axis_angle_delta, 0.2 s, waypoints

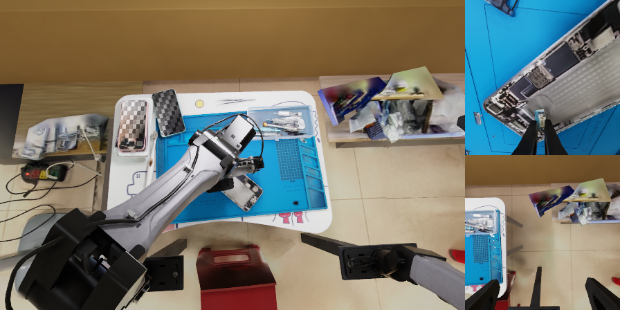R 271 -352 309, 48 0 -88, -1 -100 0, 92. L 242 111 23, 0 1 -100, -99 -15 0, 9. Camera 146 94 663, 23 -4 -97, -5 -100 3

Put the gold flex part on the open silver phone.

left position: 0.1 -0.1 0.2; rotation: -0.92 -0.38 -0.04 0.4; gripper: 0.1
